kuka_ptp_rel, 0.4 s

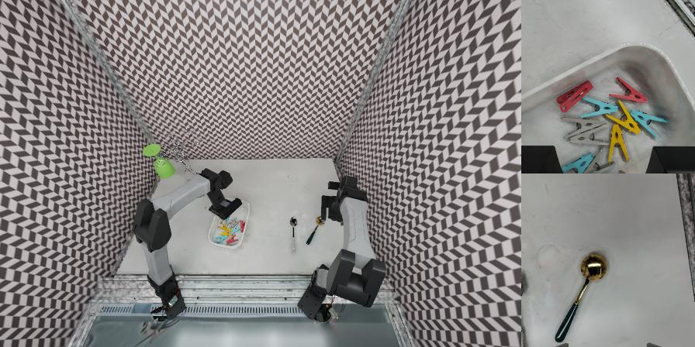R joints -68 77 66 -62 -1 -8, 228 -385 137, 29 -8 -95, -18 -98 2, 74. L joints 23 111 94 -79 21 98, 285 105 98, -28 -26 -92, -77 63 6, 23. Camera -113 -88 881, 64 2 -77, 0 -100 -2

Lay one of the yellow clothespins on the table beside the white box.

L: PTP_REL {A1 0.25, A2 0.05, A3 -1.78, A4 0.62, A5 -0.57, A6 1.50}
L: GRIP(22.8)
